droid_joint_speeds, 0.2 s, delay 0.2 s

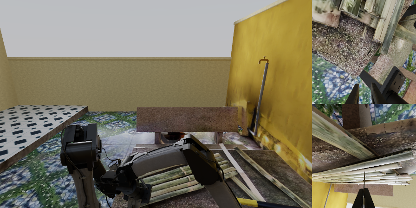R joints 80 122 97 -70 37 -87, 165 105 76, 57 -18 -80, 22 97 -7, 3. L joints 17 89 52 -74 25 67, 178 247 63, -19 -49 -85, -65 -59 48, 20. Camera -400 26 655, 96 4 -29, 4 -100 0

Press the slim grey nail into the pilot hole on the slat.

[0.00, 0.00, -0.01, 0.01, 0.00, 0.00, 0.99, -0.01, 0.01, 0.01, 0.00, 0.00, 0.00, 0.78]
